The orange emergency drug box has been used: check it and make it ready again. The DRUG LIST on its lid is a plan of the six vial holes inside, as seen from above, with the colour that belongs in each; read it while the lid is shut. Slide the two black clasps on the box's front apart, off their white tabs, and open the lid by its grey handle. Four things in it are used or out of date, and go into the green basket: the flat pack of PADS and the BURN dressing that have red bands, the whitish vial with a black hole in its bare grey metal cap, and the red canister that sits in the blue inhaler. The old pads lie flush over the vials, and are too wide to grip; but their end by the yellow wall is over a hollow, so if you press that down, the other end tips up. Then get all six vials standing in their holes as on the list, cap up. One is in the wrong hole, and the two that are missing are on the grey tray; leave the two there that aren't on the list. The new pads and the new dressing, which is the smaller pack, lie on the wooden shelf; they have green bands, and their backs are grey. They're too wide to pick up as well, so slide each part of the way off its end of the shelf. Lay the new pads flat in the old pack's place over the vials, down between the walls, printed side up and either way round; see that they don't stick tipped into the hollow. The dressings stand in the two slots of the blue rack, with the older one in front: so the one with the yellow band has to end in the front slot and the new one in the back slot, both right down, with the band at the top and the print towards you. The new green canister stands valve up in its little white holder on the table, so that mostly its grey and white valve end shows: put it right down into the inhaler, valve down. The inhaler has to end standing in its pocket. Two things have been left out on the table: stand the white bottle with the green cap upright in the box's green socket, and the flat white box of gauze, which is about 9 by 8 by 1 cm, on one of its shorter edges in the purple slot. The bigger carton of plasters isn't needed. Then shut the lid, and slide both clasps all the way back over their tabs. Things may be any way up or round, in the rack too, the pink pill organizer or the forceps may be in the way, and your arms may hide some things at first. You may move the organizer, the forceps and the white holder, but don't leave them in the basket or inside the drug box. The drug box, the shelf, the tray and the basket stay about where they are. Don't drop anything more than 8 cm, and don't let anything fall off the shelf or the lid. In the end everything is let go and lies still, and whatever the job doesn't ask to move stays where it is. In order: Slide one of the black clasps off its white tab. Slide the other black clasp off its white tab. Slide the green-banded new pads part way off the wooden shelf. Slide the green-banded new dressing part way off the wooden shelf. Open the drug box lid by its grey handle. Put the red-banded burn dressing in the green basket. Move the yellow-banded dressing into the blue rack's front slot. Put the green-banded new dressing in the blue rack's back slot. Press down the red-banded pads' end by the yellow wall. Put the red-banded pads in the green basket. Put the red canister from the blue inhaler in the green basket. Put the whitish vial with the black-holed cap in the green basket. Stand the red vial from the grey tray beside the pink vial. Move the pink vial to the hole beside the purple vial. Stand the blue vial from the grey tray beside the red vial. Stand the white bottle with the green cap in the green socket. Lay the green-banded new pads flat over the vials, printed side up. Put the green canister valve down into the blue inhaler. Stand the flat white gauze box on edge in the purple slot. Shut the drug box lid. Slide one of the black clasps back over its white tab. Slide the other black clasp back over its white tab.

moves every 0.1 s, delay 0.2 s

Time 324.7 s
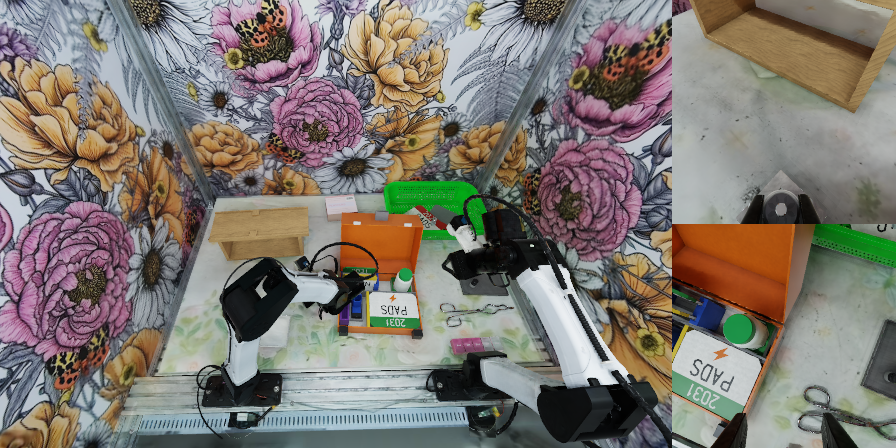C550 R574663353470584545591512539045 L471701364442549565575500566021

R455495502505492520500 L495480484504495485490
R460494503505493518500 L495484484504495484490
R458493503506492518500 L494485482504495483490
R456493503506491519500 L495488480503495482490
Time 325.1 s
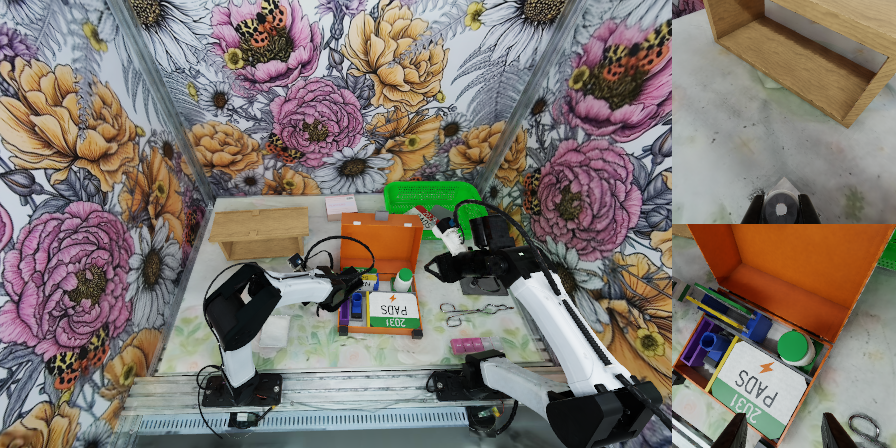C550 R561663352452577543584525548045 L469694362445552566571487570021

R463494502506492517500 L496492483502496485490
R462492504506492518500 L498490484502497483490
R458490504507491520500 L499490484502497481490
R465490503506492517500 L499493486501498485490
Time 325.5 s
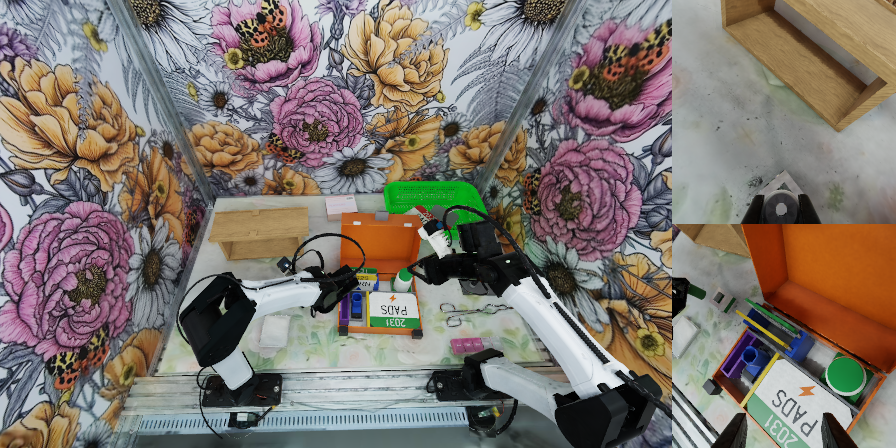C550 R550663352438567541575535556045 L469690359451557566564472572021

R462489504506491518500 L502491487502498482490
R459487505508489520500 L503491488502499480490
R452489505508487522500 L505488488502499477490
R450490505507486524500 L508484490503500474490
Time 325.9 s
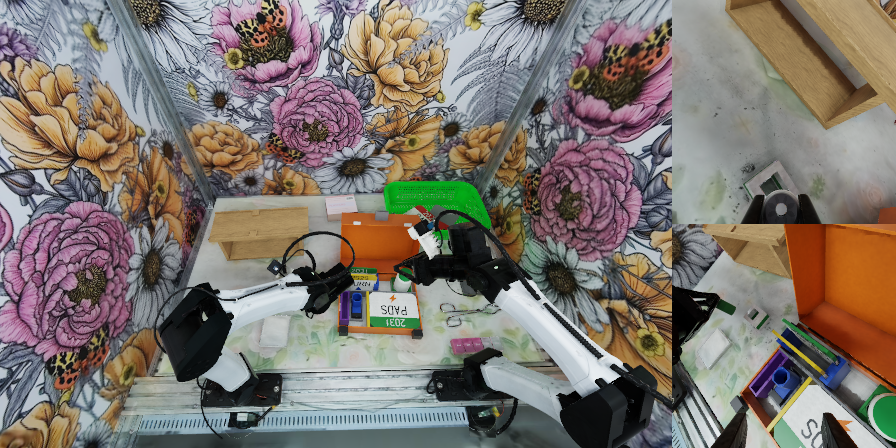C550 R539662352424554537563543565045 L468686356458561567556459572021

R452486506508486525500 L511484493503501473490
R453482506510485526500 L512486494503502473490
R454480506511485527500 L513486496503503472490
R456479505511485527500 L513485499503504472490
